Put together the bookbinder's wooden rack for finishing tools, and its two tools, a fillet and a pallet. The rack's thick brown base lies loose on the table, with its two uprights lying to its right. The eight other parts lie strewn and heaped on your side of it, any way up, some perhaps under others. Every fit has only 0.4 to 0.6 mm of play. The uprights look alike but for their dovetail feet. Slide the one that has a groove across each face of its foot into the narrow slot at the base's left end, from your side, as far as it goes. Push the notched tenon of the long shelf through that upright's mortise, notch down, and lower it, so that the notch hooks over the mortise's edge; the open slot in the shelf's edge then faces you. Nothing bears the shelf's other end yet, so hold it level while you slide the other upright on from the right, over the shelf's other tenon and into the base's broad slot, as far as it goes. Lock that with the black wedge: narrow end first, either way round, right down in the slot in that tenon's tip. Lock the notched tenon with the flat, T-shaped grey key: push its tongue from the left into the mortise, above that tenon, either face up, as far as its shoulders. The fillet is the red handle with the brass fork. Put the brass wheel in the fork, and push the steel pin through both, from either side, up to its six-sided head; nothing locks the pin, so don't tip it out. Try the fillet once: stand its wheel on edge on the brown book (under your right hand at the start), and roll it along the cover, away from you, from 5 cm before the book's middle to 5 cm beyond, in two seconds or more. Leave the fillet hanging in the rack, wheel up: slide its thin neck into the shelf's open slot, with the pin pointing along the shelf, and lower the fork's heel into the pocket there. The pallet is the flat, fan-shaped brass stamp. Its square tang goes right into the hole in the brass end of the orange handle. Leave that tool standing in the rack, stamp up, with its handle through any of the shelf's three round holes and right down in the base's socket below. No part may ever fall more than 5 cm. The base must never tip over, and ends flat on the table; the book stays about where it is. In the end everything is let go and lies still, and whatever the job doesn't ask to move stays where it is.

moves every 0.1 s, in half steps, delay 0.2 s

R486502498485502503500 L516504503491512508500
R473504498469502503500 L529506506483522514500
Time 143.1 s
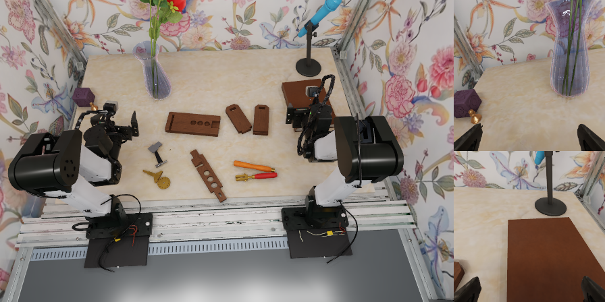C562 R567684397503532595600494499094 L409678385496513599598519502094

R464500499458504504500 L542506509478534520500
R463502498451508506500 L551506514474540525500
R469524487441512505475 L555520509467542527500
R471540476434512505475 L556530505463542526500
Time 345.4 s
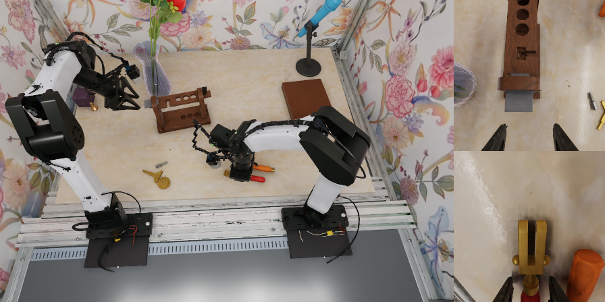C562 R510707336501600499522501598033 L429669382557582508522495403047

R504448501 L500516440489482538491
R515438507502512507500 L500524440489482541500
R528436516504520511500 L498530441493480543500
R531444518504524511500 L496532442492480540500
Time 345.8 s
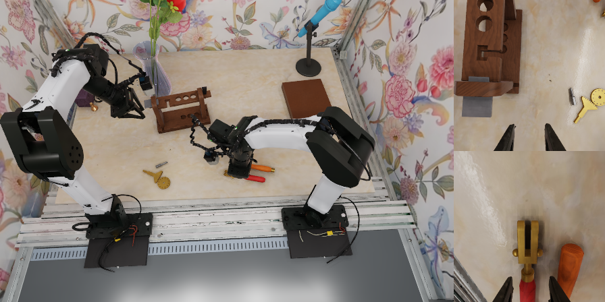C562 R508700337498600501522499597033 L433669373543590507526495404031

R528444523506526515500 L498532443495482540500
R523448522506526515500 L497538448497478541500
R523450522506526515500 L495544446495480540500
R522448524507528516500 L498548446495480540500
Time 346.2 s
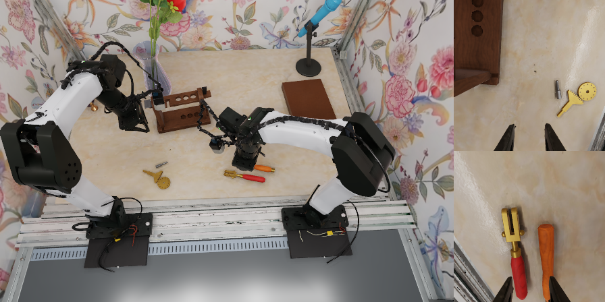C562 R512691342489599506536498593033 L437677360525597501532493405031

R519448524506526518500 L493550452498478540500
R518450525506526518500 L493552455501478540500
R513460519504520514500 L492536470504482532500
R510466513504518511500 L487532487509482523500
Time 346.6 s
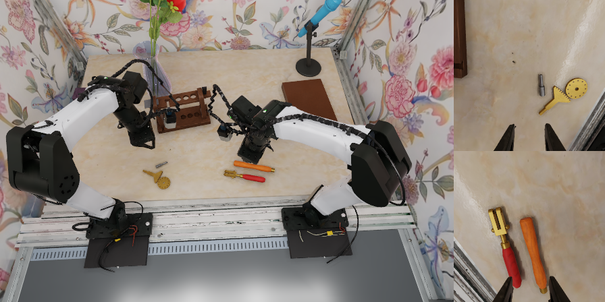C562 R515684346483598511547498588033 L439685351510599495536492407031

R509470511504516511500 L486530498512484517500
R511472512504516511500 L484532497508488515500
R510472513504514511500 L487528500508492512500
R507476511504510508500 L490522502509494511500
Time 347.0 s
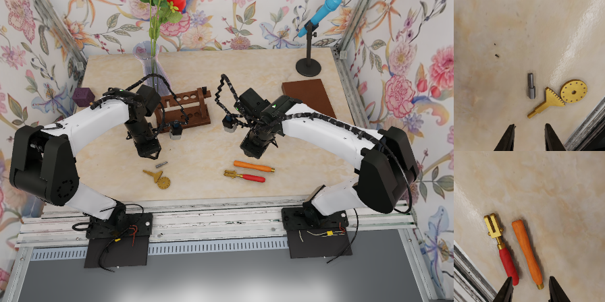C562 R516680349479597515555499584033 L439692347502600494541494409031

R505478509504510508500 L490520502507494511500
R505480507504508508500 L492518501507494511500
R506478508504508508500 L490518502507494511500
R506480508503508505500 L488522498504496511500
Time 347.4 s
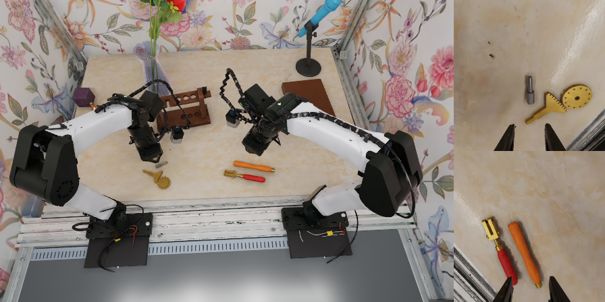C562 R517678350477596516557500582033 L439694347501600496542496410031

R505480507503508505500 L488522498504496511500
R503484505503506505500 L487516500504496511500
R505486504503506505500 L489510501505496509500
R505488504502504504500 L487504503504496508500
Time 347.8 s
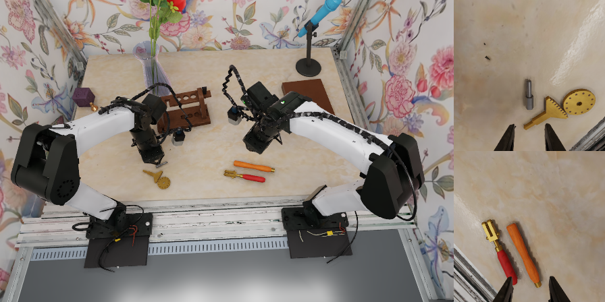C562 R517677351475595518559500580033 L440697346499600496543497410031

R503490503 L487504503504496508500
R503492503 L487504500504498508500
R503490503 L487504500504498508500
R502492501 L490504499502498507500
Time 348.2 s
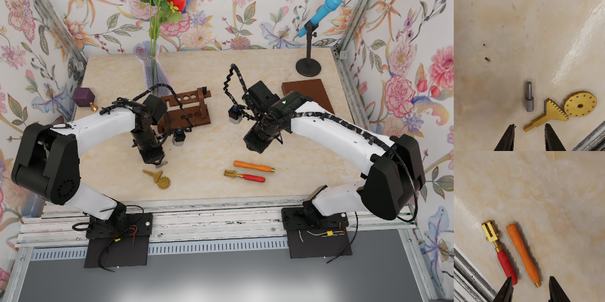C562 R518677351475595518560501580033 L440697347499600496544497410031

R502494501 L492500501
L496498502
hold
hold
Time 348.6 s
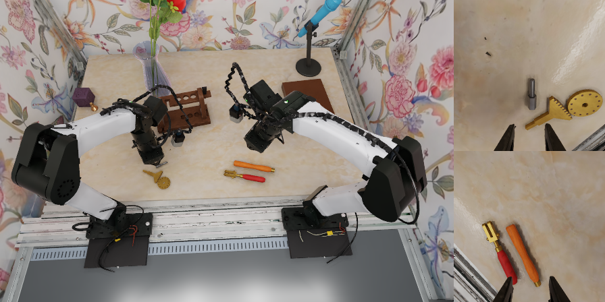C562 R518675351474595519561501580033 L438698347495600497544499410031

hold
hold
L503514497501498496500
L504526495504498493500
L505530494505498491500
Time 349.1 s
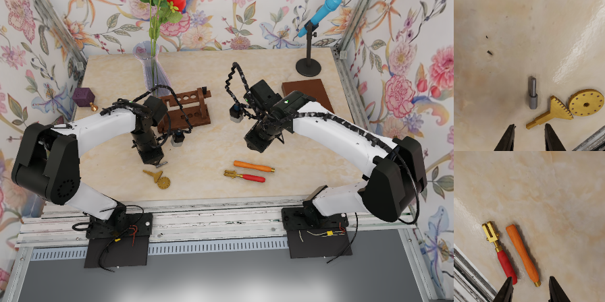C562 R518675351474595519561501580033 L438698347495600497545500410031

L510526501506498490500
L515518510509498489500
L514514512508498491500
L512510510505498491500
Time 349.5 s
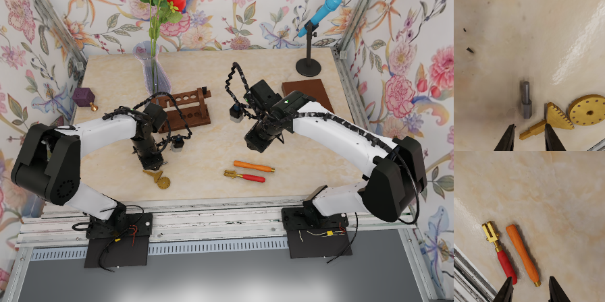C562 R518675351474595519561501580033 L437704344496600498545500411031

L509510508504498493500
L509514505502498494500
L509518502
L509516502
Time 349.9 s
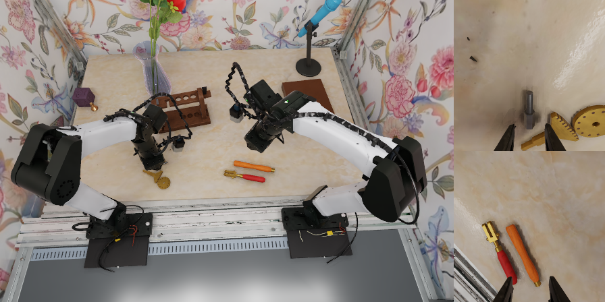C562 R518675351474595519561501580033 L438706345498600500545501411031

L506512502
L507510501
L506506499
L504506498
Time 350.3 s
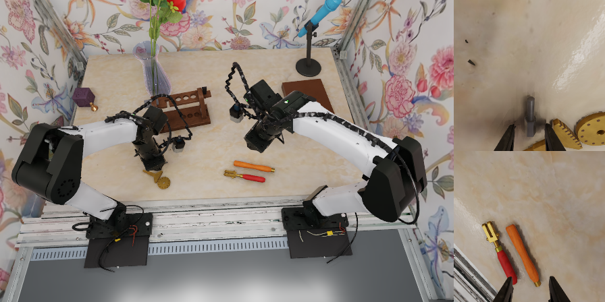C562 R518675351474595519561501580033 L438707346498600501546502411031

L504506498
L504506498
L504506498
L503502497
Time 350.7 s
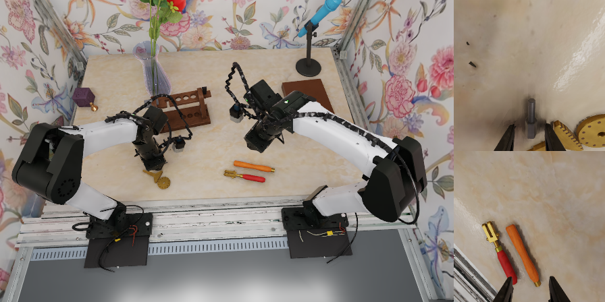C562 R518675351474595519561501580033 L438707346499600501546501411031

hold
hold
hold
hold
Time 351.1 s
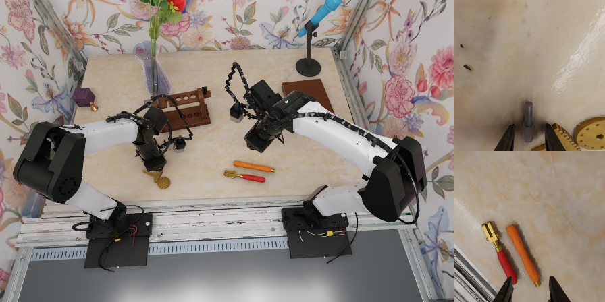C562 R518675351474595519561501580033 L439708346500600500546500411031

L500500500500500500469
L500500500500500500469
L500500500500500500488
L500500500500500500491
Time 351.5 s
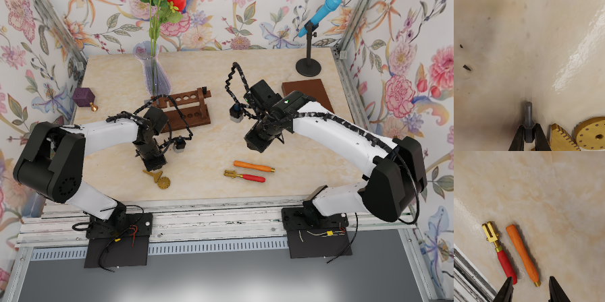C562 R518675351474595519561501580033 L439708346500600500546500411010

L500500500500500500491
L500500500500500500491
L500468500500502500491
L500436500
L506430505500518500491
L513436513503532500491
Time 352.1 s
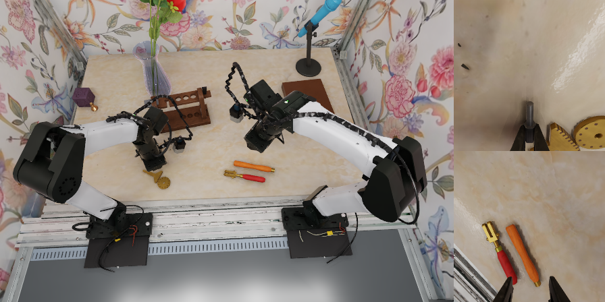C562 R518675351474595519561501580033 L439704345499600499546500411010

L513464506500544500491
L511484499496550502491
L513492503497554500491
L518494510499556502491
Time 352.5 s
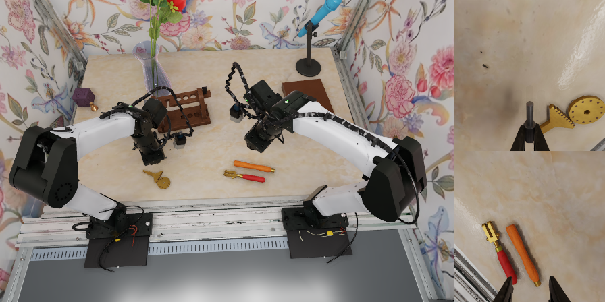C562 R518675351474595519561501580033 L440700346500600500532500405010

L521494512500558500491
L521494515501558498491
L520496517501556498491
L520498517501556498491
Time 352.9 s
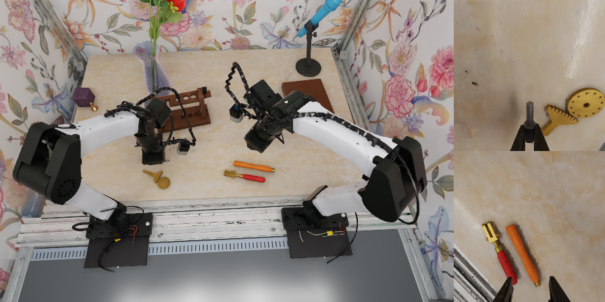C562 R518675351474595519561501580033 L442700347499600498507499400010

L520508517503546500491
L517514517504534498491
L513516516504524498491
L510512513504516498491
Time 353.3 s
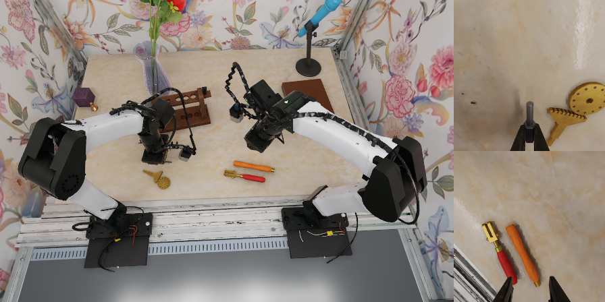C562 R518675351474595519561501580033 L444702347498600498486497401010

L506514508503510500491
L503518503501508498491
L503520500
L502522501
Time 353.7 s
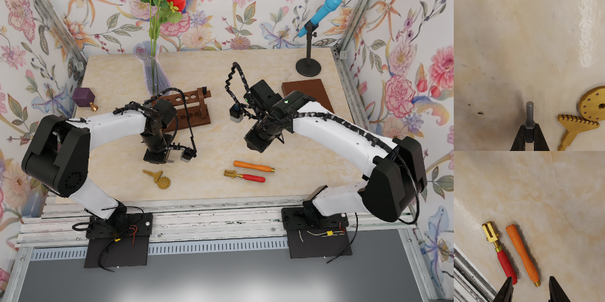C562 R518675351474595519561501580033 L445704349499600499481499402010

L503518503
L503512503
L503506503
L503504503
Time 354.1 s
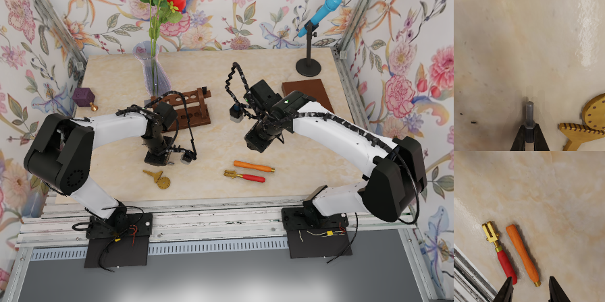C562 R518675351474595519561501580033 L445707349499600499481499402010

L502504501
hold
hold
hold
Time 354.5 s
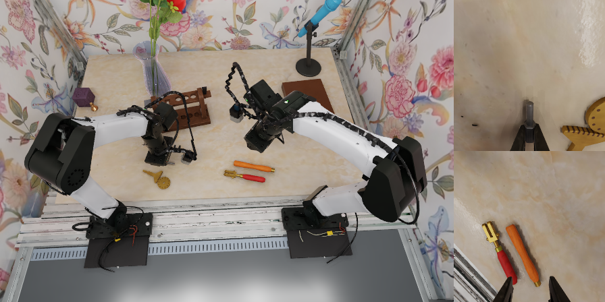C562 R518675351474595519561501580033 L445707349499600500479500402010

hold
R497514485498490493505 L501500498499500502521
R497528469494478485505 L501500498499498502521
R497540456490468478500 L500472497500498500517
